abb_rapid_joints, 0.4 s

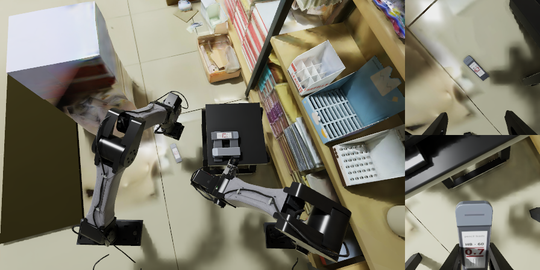R joints 63 108 52 -33 14 85, 162 -71 305, 21 -9 -97, -38 -93 1, 31. L joints -22 143 91 -35 1 -5, 403 152 217, 2 -2 -100, -31 -95 1, 70. Camera 72 8 1158, 33 0 -94, 2 -100 0
T_ROB_R: MoveAbsJ [62.7,107.6,52.2,-32.9,13.6,84.6], vmax, fine, tool0;
T_ROB_R: g_MoveTo 31.0;
T_ROB_L: MoveAbsJ [-22.0,143.0,90.9,-35.5,1.1,-4.7], vmax, fine, tool0;
T_ROB_L: g_MoveTo 69.8;

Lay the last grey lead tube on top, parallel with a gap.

T_ROB_R: MoveAbsJ [52.8,100.2,57.5,-42.5,11.4,64.9], vmax, fine, tool0;
T_ROB_R: g_MoveTo 0.0;
T_ROB_L: MoveAbsJ [-22.2,151.0,88.0,-23.9,-0.7,-23.6], vmax, fine, tool0;
T_ROB_L: g_MoveTo 70.4;
